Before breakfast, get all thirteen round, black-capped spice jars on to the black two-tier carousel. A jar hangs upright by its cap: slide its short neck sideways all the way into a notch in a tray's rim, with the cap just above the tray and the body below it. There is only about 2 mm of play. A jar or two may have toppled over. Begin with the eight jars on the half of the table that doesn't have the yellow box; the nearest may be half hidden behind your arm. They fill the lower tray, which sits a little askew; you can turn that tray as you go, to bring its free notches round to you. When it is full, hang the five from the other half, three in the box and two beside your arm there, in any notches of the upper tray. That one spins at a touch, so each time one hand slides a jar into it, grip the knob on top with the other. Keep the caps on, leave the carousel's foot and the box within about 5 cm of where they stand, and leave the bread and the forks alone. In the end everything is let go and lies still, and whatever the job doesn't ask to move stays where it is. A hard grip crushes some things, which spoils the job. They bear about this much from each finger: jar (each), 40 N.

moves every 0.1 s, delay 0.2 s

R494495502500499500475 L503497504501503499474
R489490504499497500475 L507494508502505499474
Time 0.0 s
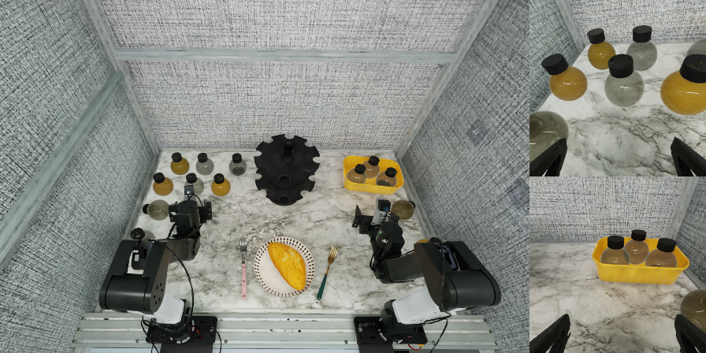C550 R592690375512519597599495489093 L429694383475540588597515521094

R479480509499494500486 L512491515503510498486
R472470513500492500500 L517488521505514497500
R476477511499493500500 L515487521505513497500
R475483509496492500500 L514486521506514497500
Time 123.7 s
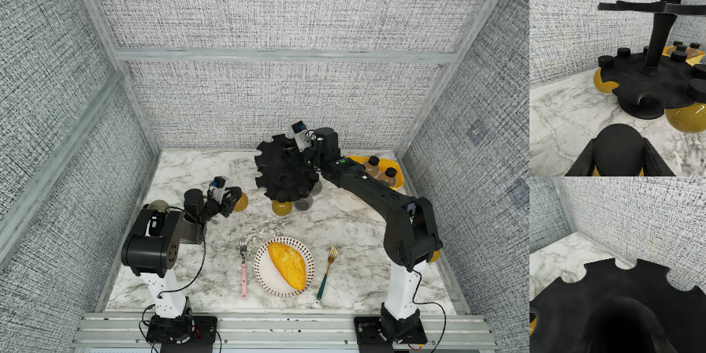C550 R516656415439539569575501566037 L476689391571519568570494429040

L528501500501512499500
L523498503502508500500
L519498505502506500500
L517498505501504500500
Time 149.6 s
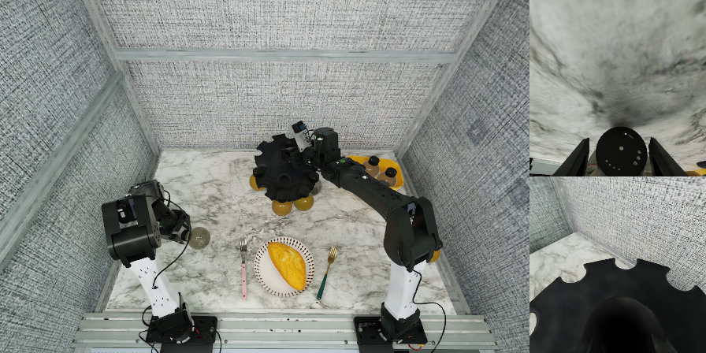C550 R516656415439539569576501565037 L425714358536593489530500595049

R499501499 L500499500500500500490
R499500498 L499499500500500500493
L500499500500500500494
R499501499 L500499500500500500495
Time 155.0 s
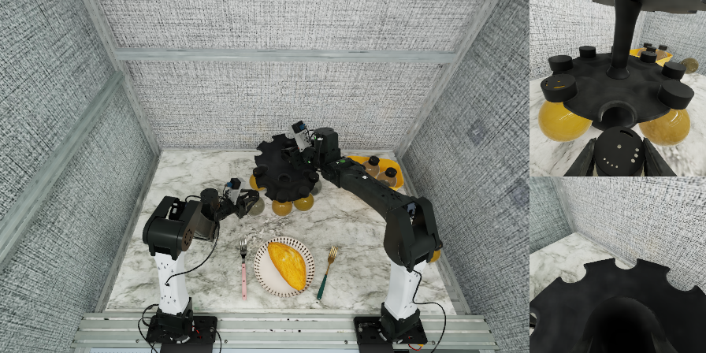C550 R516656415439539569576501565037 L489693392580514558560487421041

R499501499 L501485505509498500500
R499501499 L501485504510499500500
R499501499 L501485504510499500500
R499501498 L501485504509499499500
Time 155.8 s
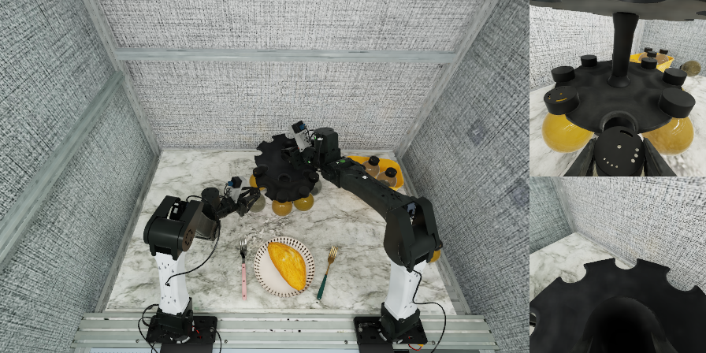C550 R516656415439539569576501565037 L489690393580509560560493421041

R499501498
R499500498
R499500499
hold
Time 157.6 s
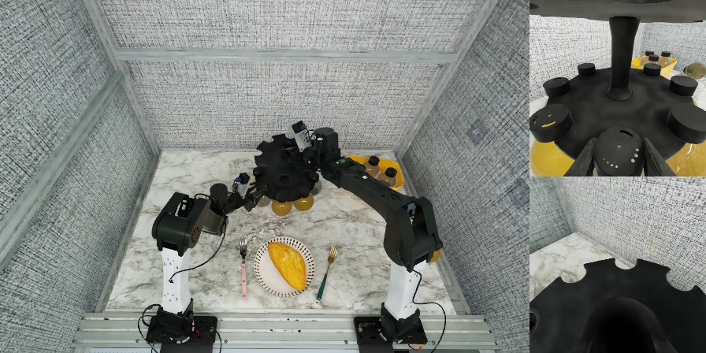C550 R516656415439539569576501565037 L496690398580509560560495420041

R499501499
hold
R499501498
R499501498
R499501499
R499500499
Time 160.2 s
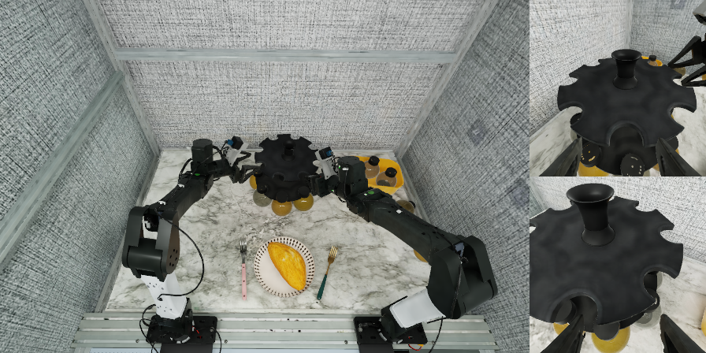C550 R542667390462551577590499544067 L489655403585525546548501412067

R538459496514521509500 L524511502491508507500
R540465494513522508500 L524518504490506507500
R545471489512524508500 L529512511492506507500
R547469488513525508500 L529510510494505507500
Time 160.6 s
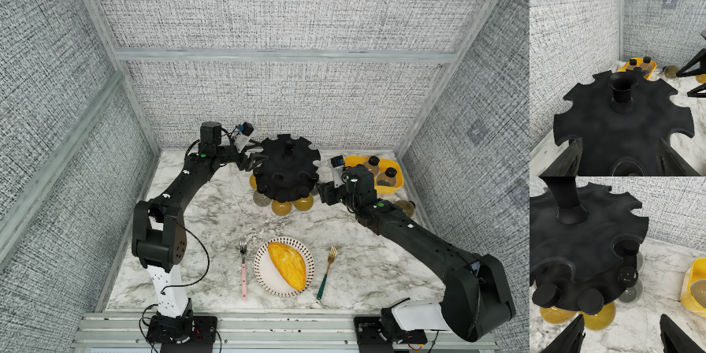C550 R551668384474551582595498532067 L498650407587530539540501409067

R549469487513527508500 L526510507494504506500
R547471487513526507500 L520512504494503506500
R548473486513527507500 L510513501495502505500
R549475485513527507500 L503513498496501504500
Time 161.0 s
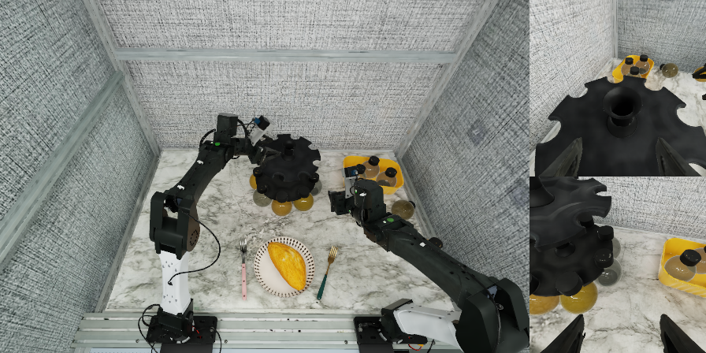C550 R563669376491550586599496513067 L509650412587535534536500407067

R547476486512526507500 L498511497496501503500
R548478485512527507500 L497508498498501502500
R549479484513527507500 L498507498
R547481484513527506500 L498507498
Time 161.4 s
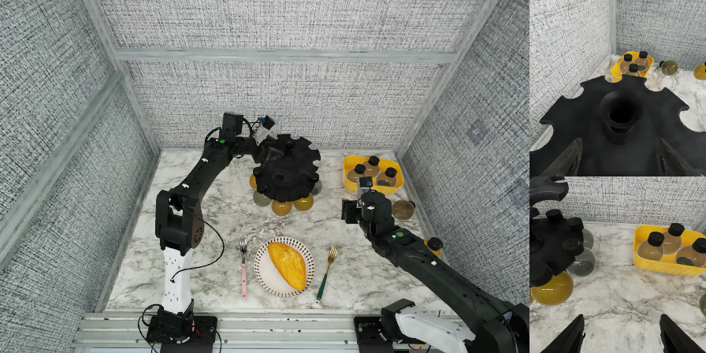C550 R574672368507550587600494495067 L509652412587538533536499407067

R548481483513527506500 L498506498
R548481483513527506500 L498505499
R548482483513526506500 L499504499
R548484481513526505500 L500503499
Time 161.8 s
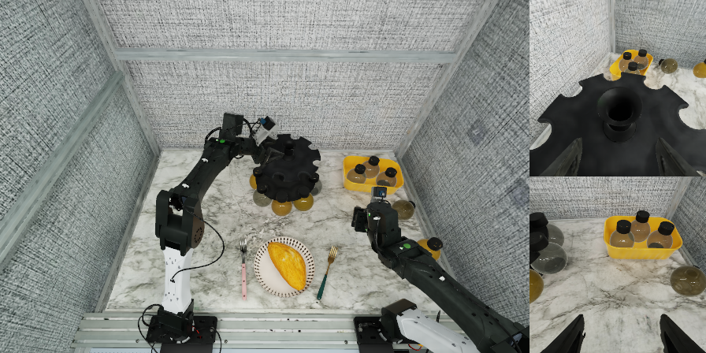C550 R586675361524549584597493476067 L509653411586539532535499406067

R547485481514526505500
R547486480514526505500
R548487479514525504500
R548487479514525504500
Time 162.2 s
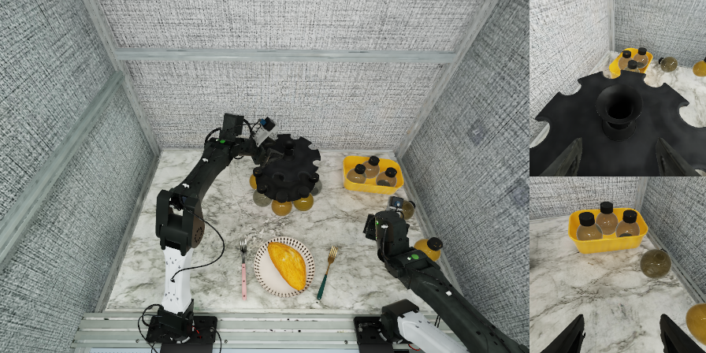C550 R598679354540549578591492459067 L509653411586539532535499406067

R547487479514524503500
R546488480514523502500
R545488480514522502500
R545489480514521501500
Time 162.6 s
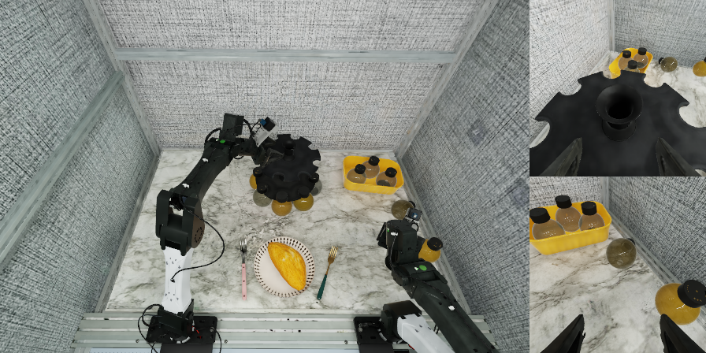C550 R611683345554549569581492442067 L509653411586539532535499406067

R541488484514517501500
R535488490514513500500
R529484497515510499500
R524479502516508498500
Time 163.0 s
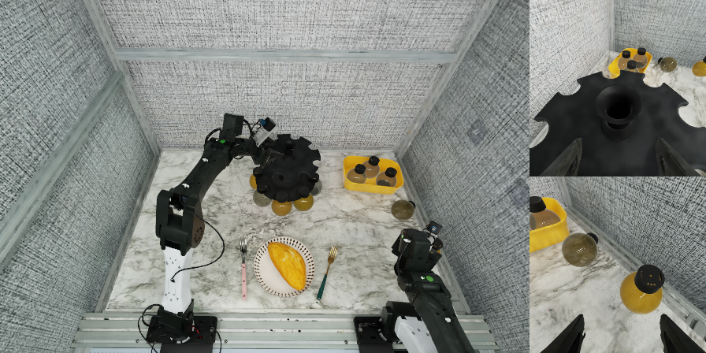C550 R623688337564550558570492429067 L509653411587539531535498406067

R518474506517506497500
R517474509517505497500
R516475511516505496500
R517476511516505496500
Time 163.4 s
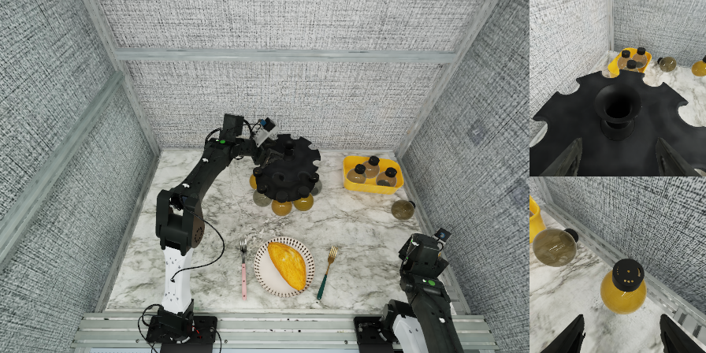C550 R627690335567550555567493426067 L509654411587539531534498406067

R516475511516505496500
R516473510517506496500
R516471511517506495500
R517472511517506495500
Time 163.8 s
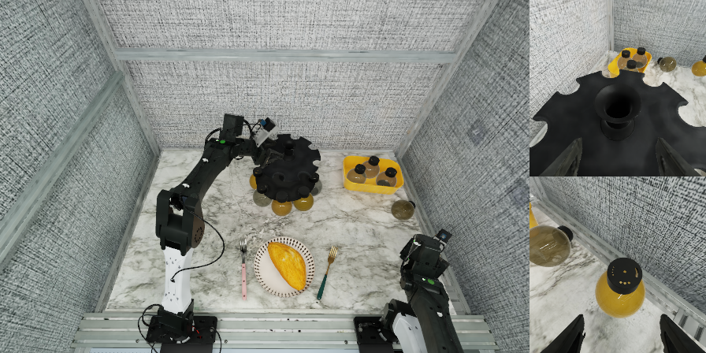C550 R630693336567551553565493425067 L509654411587539531534498406067

R515472510516506495500
R513469509517505495500
R511467509517504495500
R511467508517504495500
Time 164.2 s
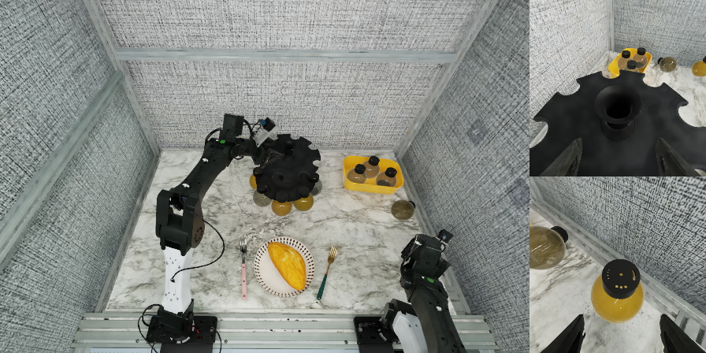C550 R631694336568551553564493424067 L509653411587539531534499406067

R511469508516505495500
R510469508515505495500
R509471507514504496500
R508475505512504497500
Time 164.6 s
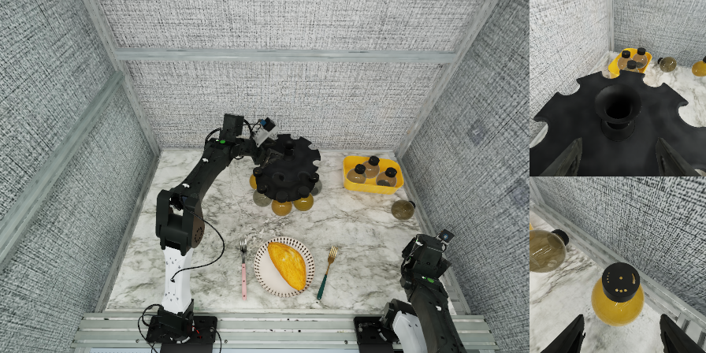C550 R632693337569549554564494424067 L509653411587539531534499406067

R506481504509503498500
R504487504506502498500
R502492503503501499500
R501494502
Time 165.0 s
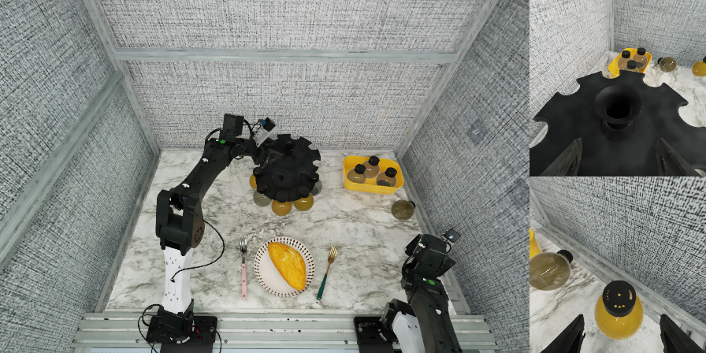C550 R634687338572541556562500421067 L509653411587539531534499406067

R500497501
hold
R499502500
R499503500
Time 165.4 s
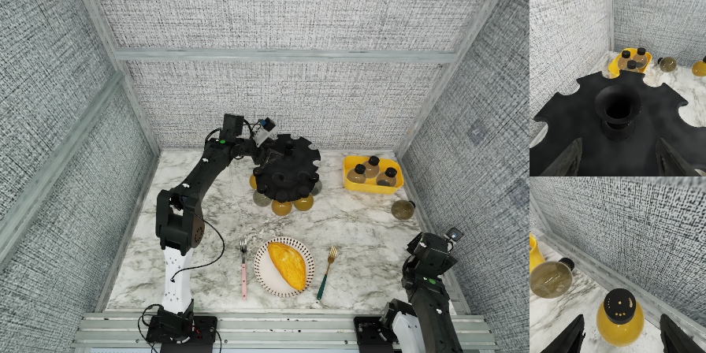C550 R634685338572539557561502421067 L509653411587539531534499406067

R499503499
R500502499
R500502499
R499502500
R499502500
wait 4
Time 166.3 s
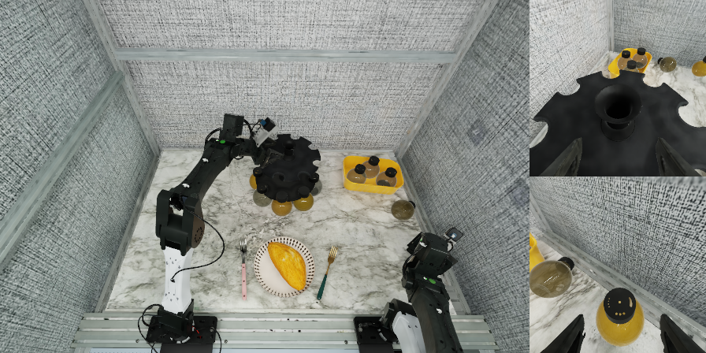C550 R634686338572540556561501421067 L509653411587539531534499406067

R504506504 L506502504
R508512508 L513504508
R510515512 L517506511
R510513512 L519506512
R508508511503498498500 L518505510
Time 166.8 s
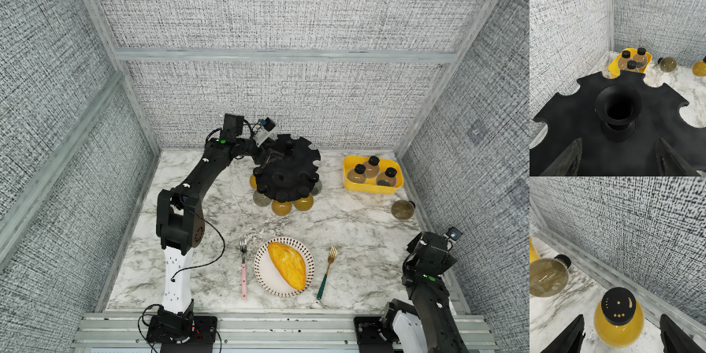C550 R636690340572543554560499420067 L511654412587539531534498406067

R505502508504498498500 L511501509
R503500507505498497500 L508499509
R503502505504498498500 L507499510
R504507504 L509501510
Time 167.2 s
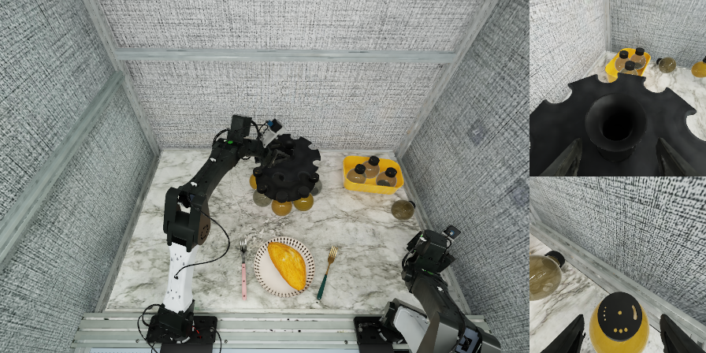C550 R638692342572543554560500420067 L515656413587539529533497406067

R504508504 L511502510
R503508504 L511503509
R502506503 L509502509
R501503501 L506501508
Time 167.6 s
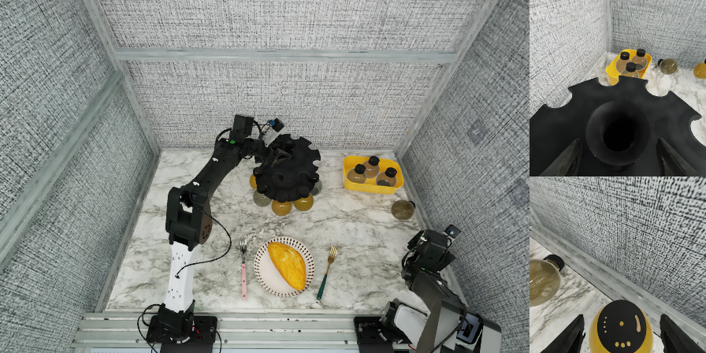C550 R640695344572543554560500420067 L518657414587539529533498406067

L504500507
R498502499 L503499507
R498503498 L503499507
R498504498 L503499506
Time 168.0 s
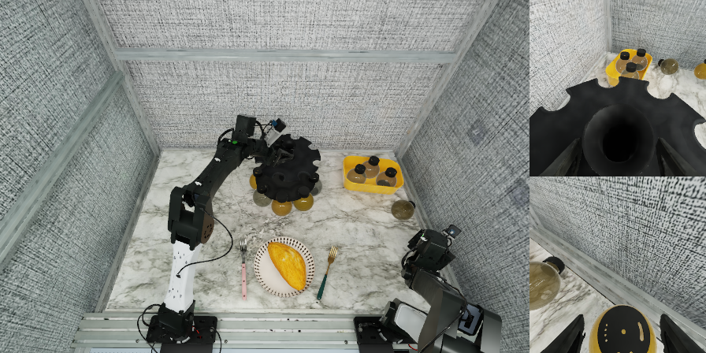C550 R641694345572541555561501420067 L518657414587539530533497406067

R498504498 L503499506
L502500505
L501500504
L500500502
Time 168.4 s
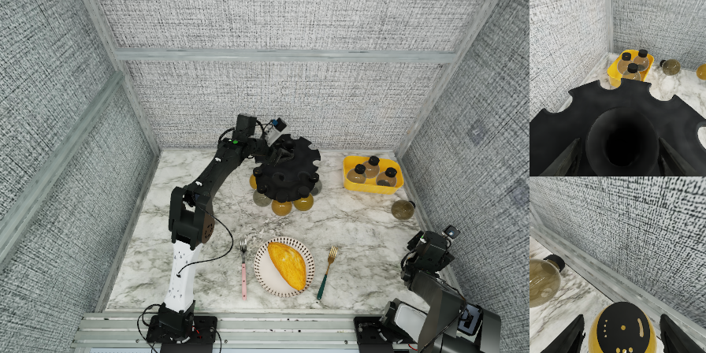C550 R640695344572541556561501421067 L519657415587539531534498406067

hold
hold
hold
R500501500499500500495 L500500500499500500495
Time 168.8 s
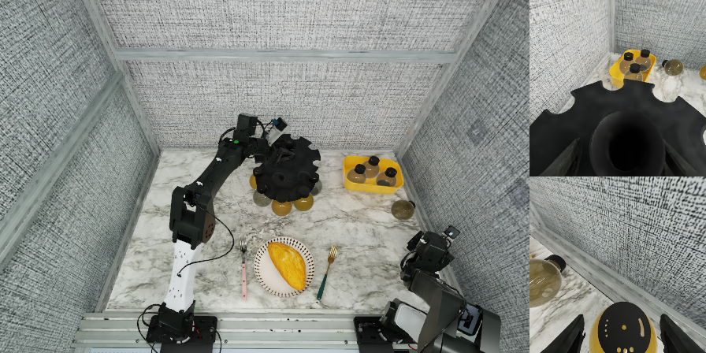C550 R640695344572541556562501421067 L519657416586539532535499406066

R500501500499500500495 L500500500499500500495
R500501500499500500490 L500500500499500500490
R500500500499500500490 L500501499499500500490
R500500500500500500490 L500503499499500501490
R500500500500501500490 L500503499499500501490
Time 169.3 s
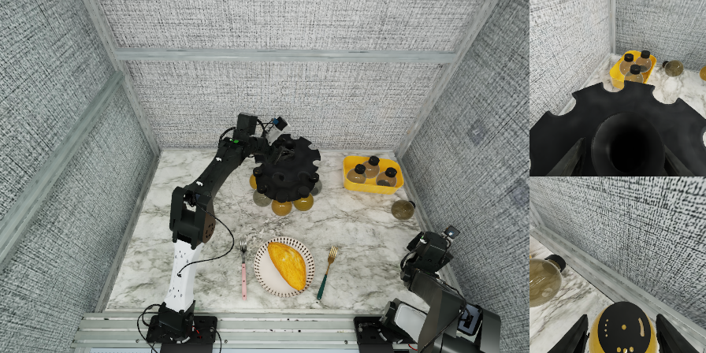C550 R640695344572541556562500421054 L519656416586539532535499406054

R500500500500501500490 L500503499499500501490
R500500500500501500490 L500502499499500500490
R501500499500501500490 L500501500500500500490
R501499499500501500493 L499501501500500500490
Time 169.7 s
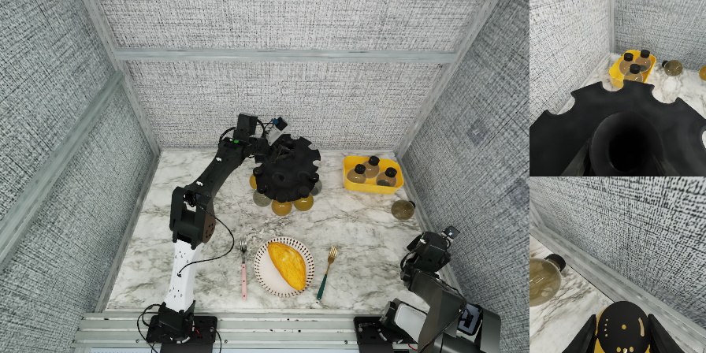C550 R640695344572541556562500421041 L520657415587539531534498406040

R501500499500501500494 L497501502500499500490
R501500500500501500495 L498500502500500500495
R501500500500500500495 L499500502500500500495
R498492501500498500505 L500502501500500500495
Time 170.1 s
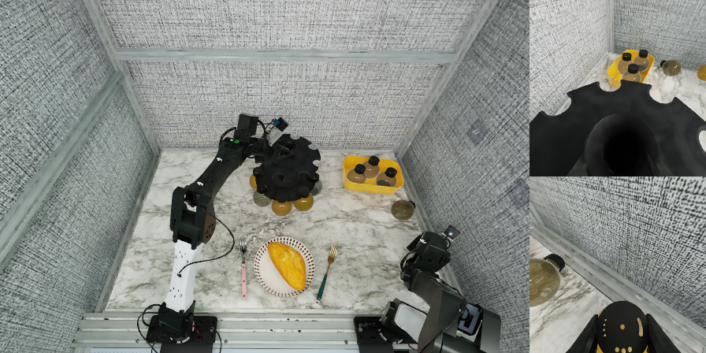C550 R640695344572541556561500421041 L520657415587539531534498406038

R495485503500496500500 L500503501501500500505
R482478510500490500500 L499503501501497500500
R473473518500485500500 L499503501501494500500
R473480517499485501500 L499503501500494500500
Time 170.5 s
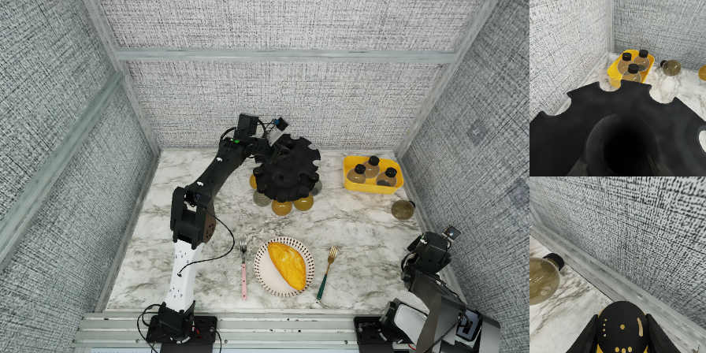C550 R639693343572541556562500421041 L520657415587539531534498406038

R469486517498483501500 L497503502500492501500
R465490518497480501500 L496503502500490502500
R466489518498481501500 L496503501499490502500
R465483521500479501500 L496503501499489502500
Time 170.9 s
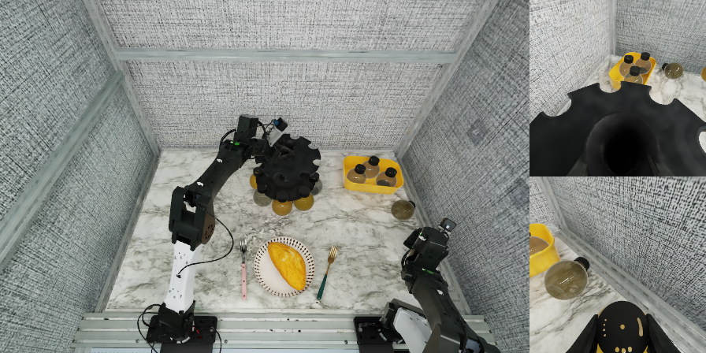C550 R630688348562541567573500432041 L520657415586537534538498407038

R462480522500477500500 L496503501499488502500
R469483518501480500500 L496503501499489502500
R466482519501478500500 L496503501499489502500
R463482520501476500500 L496503501499488502500
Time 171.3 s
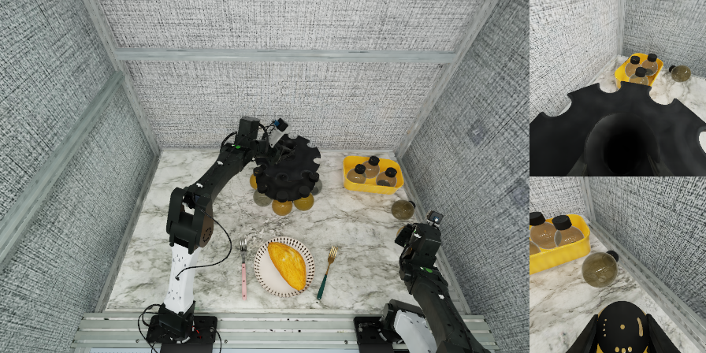C550 R621684354548543577585500447041 L520657416583537541545498411038

R457478523501472500500 L495503501499486502500
R454475525502470500500 L495503501499485502500
R454476524502469500500 L495503500499485502500
R453478523502468500500 L495503500499485502500
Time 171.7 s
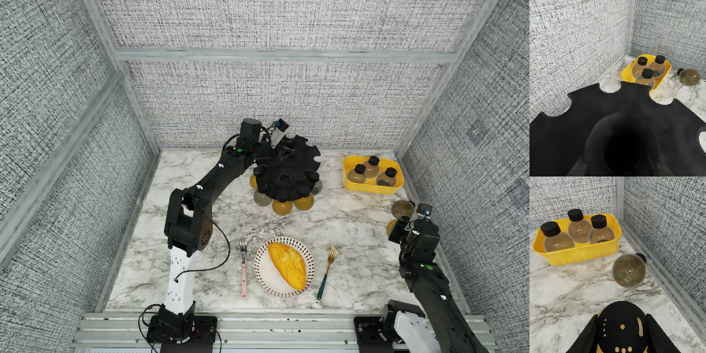C550 R611680359531543585594500466041 L520657416579538548552498415038

R452479522502468500500 L494503500499485502500
R451477521502467500500 L494503500499486502500
R450476521503467500500 L494503500499486502500
R451475520503467500500 L494503499499486502500
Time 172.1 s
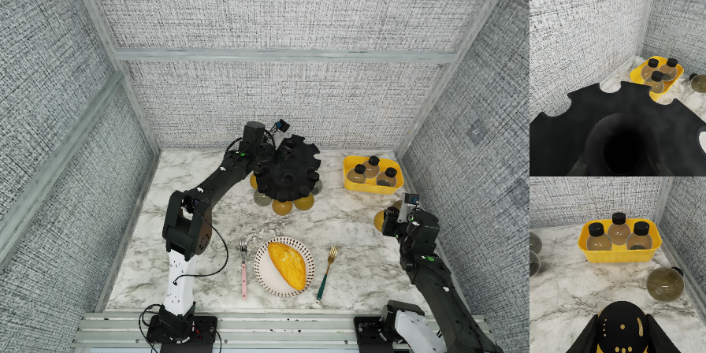C550 R600677365507545589600501492041 L520657416573538557562498421038

R450476519503467500500 L494503499499489502500
R449476518503467500500 L494503499499492502500
R448476517504467501500 L494503498499494502500
R448476517504467501500 L494503498499496502500
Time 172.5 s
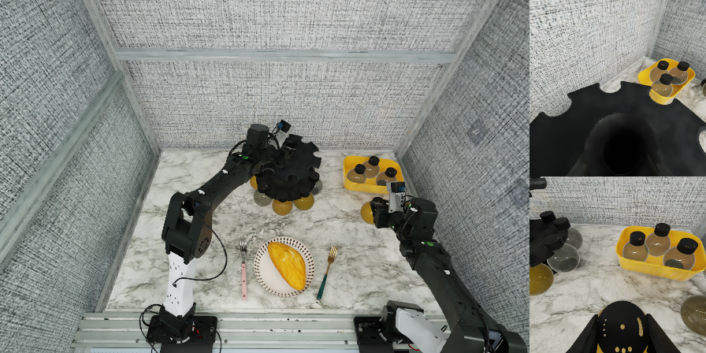C550 R586672373479545587597502523041 L520657417568538563568498427038

R448476516504467501500 L494503498499496502500
R448475516504468501500 L494503497499497502500
R459479509503475501500 L494503497499497502500
R460479508503476501500 L495503498
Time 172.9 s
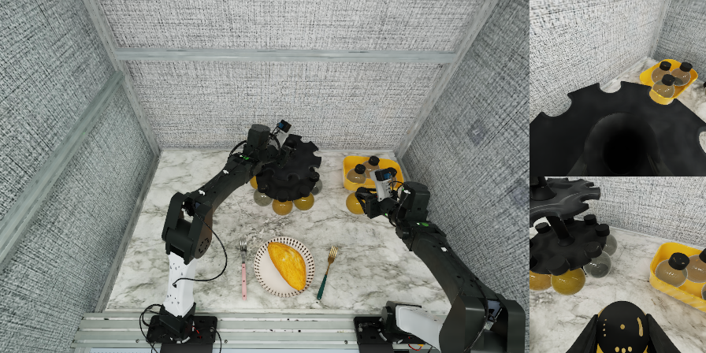C550 R573667380456545578588502548041 L520657417566538564570498429038

R458480508502476502500 L496503498
R460482509502477502500 L497503497
R459483509502478502500 L498503497
R462485508502480502500 L499503497
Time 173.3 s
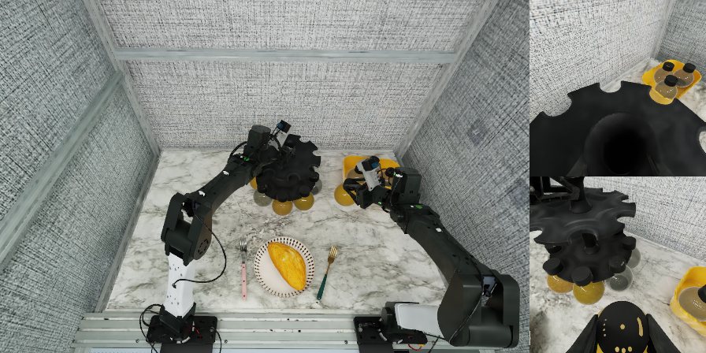C550 R564663384444544570578502562041 L519657416565538566571498430038

R463485508502481502500 L500503497
R468486506502483502500 L500503497
R475488503501487502500 L500503497
R479490502501490502500 L500503497
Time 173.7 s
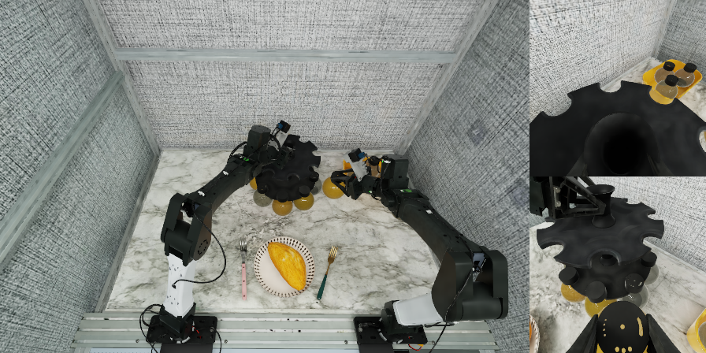C550 R555661389434544561569502573041 L519657416565539566572498430038

R481492502501492502500 L501503498
R483493502501494502500 L501503498
R484493503501495502500 L501503499
R486492503501495502500 L501503499
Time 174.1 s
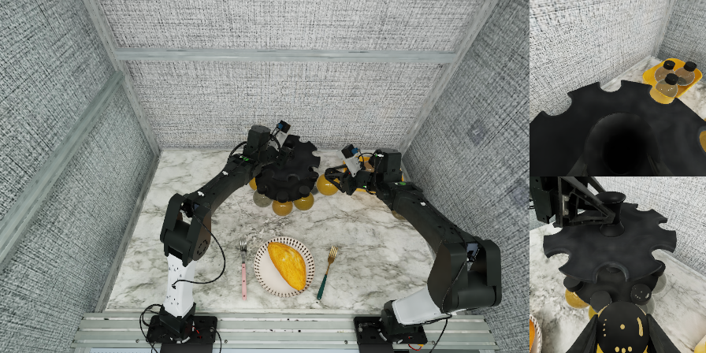C550 R550661390431544558565502576041 L519657416564539566572499430038

R487492505502496502500 L501503500
R488492506501497502500 L501502500
R489493505501498502500 L501503500
R491491504502498502500 L501503500
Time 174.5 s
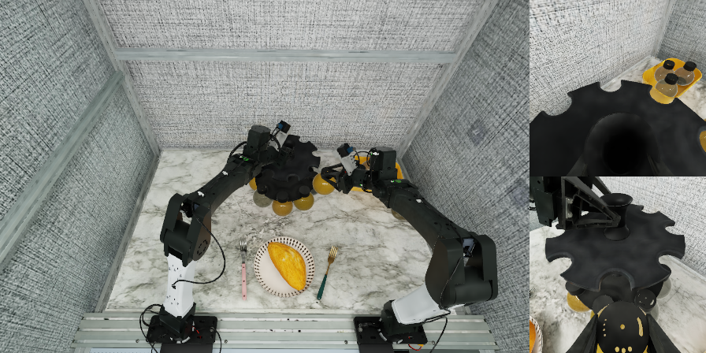C550 R548661391430544556563502577041 L519657416564539565572499430038

R494491502502498502500 L500502500
R495490502502498502500 L500502500
R495490502502498502500 L500502500
R495490502502498502500 L500502500
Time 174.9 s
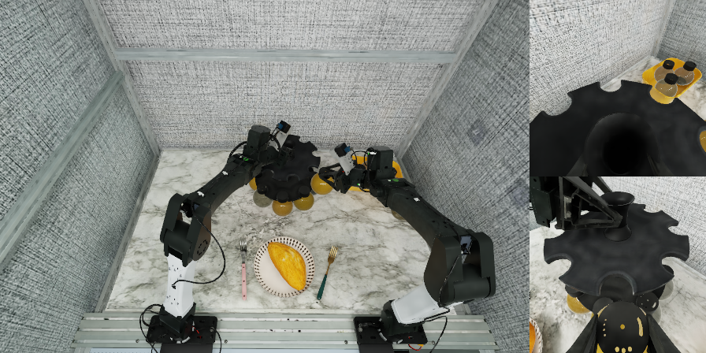C550 R547661392430544556563502577041 L519657416565539565571499430038

R495492501502498502500 L500502500
R496496500501498502500 L500502500
R497498499 L500502500
R498499499 L500502500
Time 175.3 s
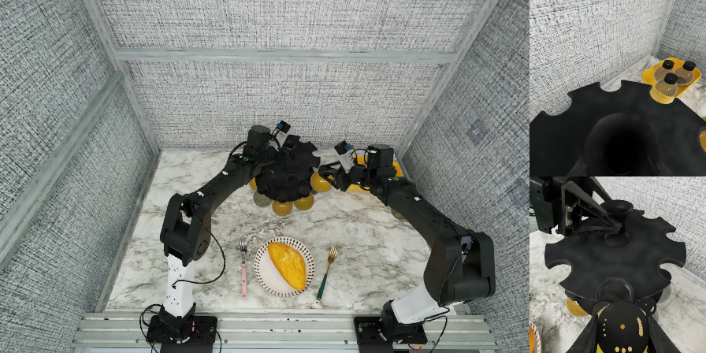C550 R546659393429543556563502578041 L519657416565539565571499430038

R498499499 L500502500
L500502500
L500502500
L500502500
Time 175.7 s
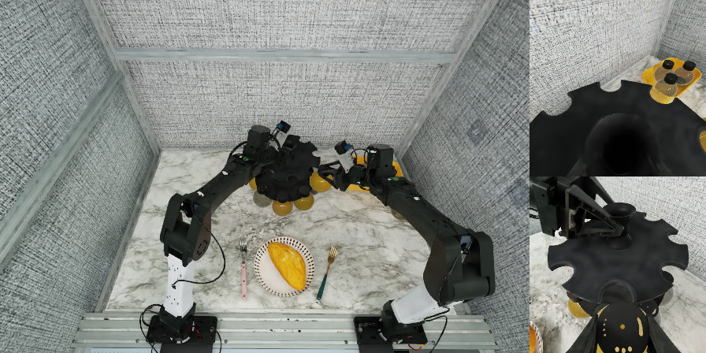C550 R545659392428542556562502578041 L519657416565539565571499430038

L500502500
R495501501499499500500 L500502500
R490501502
R487501505499498500500 L500502500
R487501507 L500502500
R493500507 L500502500
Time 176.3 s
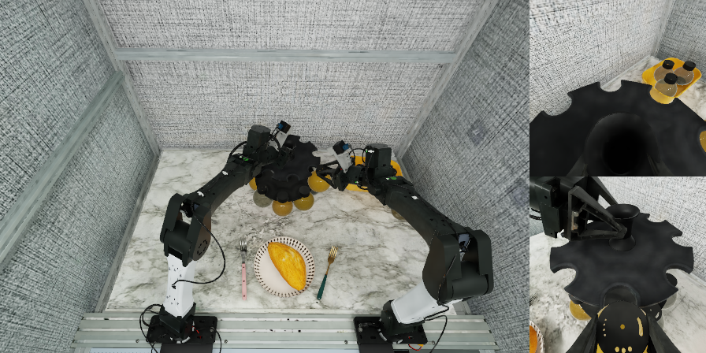C550 R542659393427542553560503580041 L519657416565539565571499430038

R495500507
R496499507500501499500
R495499508 L500502500
R494499508 L500502500
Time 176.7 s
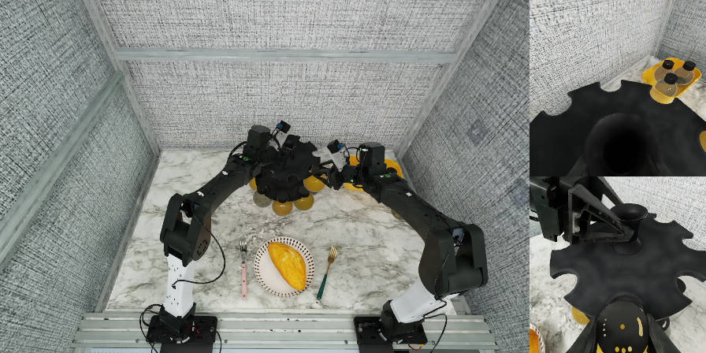C550 R540660394426543552559504580041 L519657416565539565571499430038

R494499507
R495499506501500499500
R497499505
R499499503 L500502500
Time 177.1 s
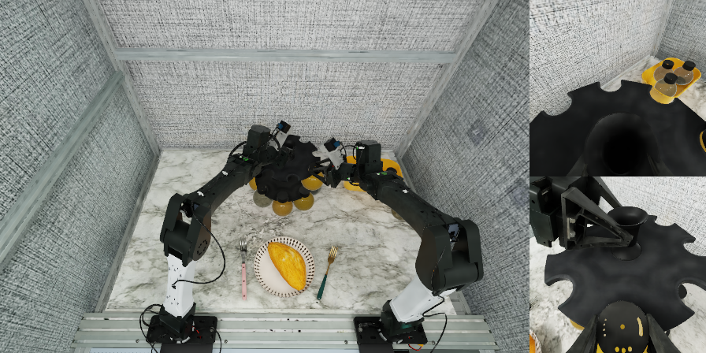C550 R538660396426543552559504581041 L519657416565539565571499430038

R500499502 L500502501
L500502501
hold
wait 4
R500499500500501499528
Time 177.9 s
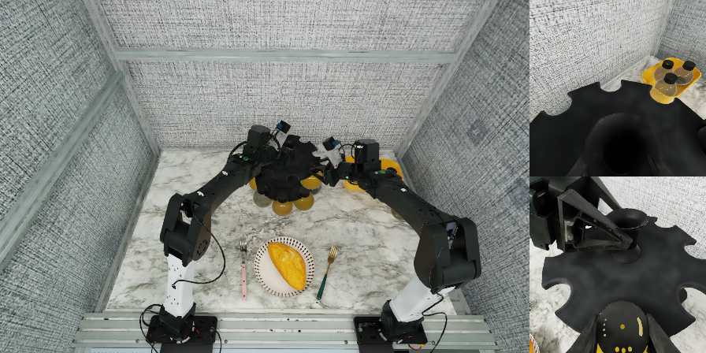C550 R537660397426543552559504581041 L519657416565539565571499430038

R500499499500500499528 L500502501
R507499495500502499517
R515501491499504499500
R529505485499507499500 L500502501
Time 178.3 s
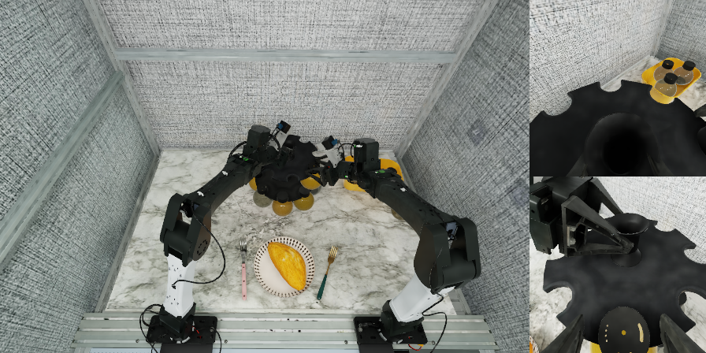C550 R537659397426542553559503581068 L519657416565539565571499430038

R540507480499510500500
R536506485500509500500
R536508496501511500500 L500502501
R536513504501512500500 L500502501
